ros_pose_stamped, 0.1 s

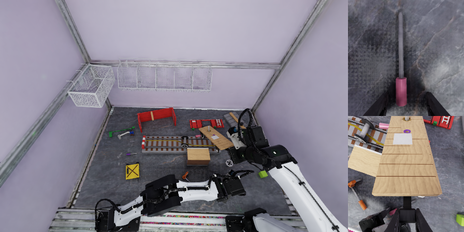R 269 -222 218, 46 17 -87, 35 -94 0, 20. L 159 -200 15, 32 -29 -90, -69 -73 -1, 48. Camera -51 50 859, 64 1 -77, 3 -100 1
right_pose: {position: {x: 0.2686, y: -0.2225, z: 0.2180}, orientation: {x: -0.953, y: -0.169, z: -0.249, w: 0.045}}
right_gripper: {position: 0.0198}
left_pose: {position: {x: 0.1589, y: -0.2005, z: 0.0148}, orientation: {x: 0.905, y: -0.361, z: 0.208, w: 0.080}}
left_gripper: {position: 0.0483}

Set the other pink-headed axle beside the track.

right_gripper: {position: 0.0000}
left_pose: {position: {x: 0.1645, y: -0.1998, z: 0.0146}, orientation: {x: 0.905, y: -0.362, z: 0.210, w: 0.079}}
left_gripper: {position: 0.0494}
